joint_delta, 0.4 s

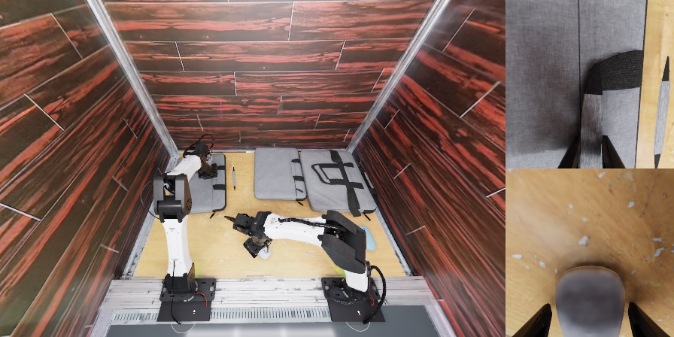R joints 66 117 80 -52 0 23, 153 37 21, 0 1 -100, 68 -73 -1, 75. L joints 0 131 105 -45 10 -9, 515 280 44, 31 -16 -94, 10 -97 20, 18. Camera -46 59 801, 63 0 -78, -1 -100 -1

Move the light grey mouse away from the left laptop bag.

R499500492500499492501 L500508511482506503482
